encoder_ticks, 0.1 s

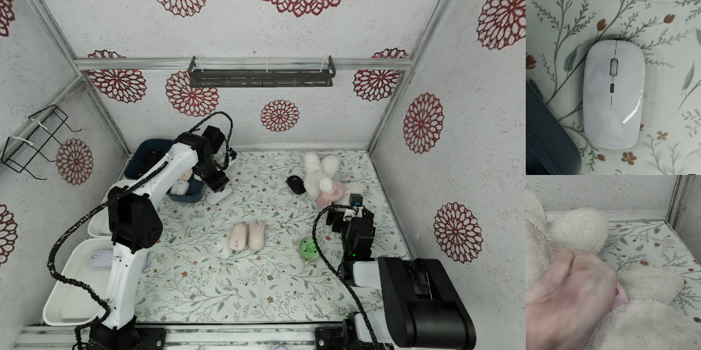R joints -4 86 13 55 7 -2, 361 -346 123, 95 -18 -24, -17 -98 7, 91. L joints -23 138 132 -73 -3 21, 474 112 116, 21 -3 -98, -69 -72 -13, 72. Camera -59 -62 796, 64 0 -77, -1 -100 0
2007,3021,2200,2671,2126,2028,91,1790,3614,3553,1216,2011,2291,72

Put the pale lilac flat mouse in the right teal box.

2007,3021,2200,2671,2126,2028,91,1785,3683,3597,1242,2014,2308,72
